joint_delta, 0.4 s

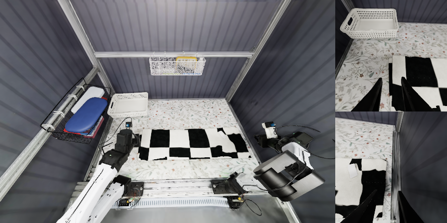R joints -61 81 53 -32 -37 -54, 251 -539 150, 73 -6 -68, 1 -99 10, 41. L joints -15 45 34 -29 -14 -10, 267 265 167, 77 1 -63, 2 -100 1, 41. Camera -51 62 795, 63 -1 -77, -2 -100 0

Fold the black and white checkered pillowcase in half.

R509493505445509527500 L499514497452523512500
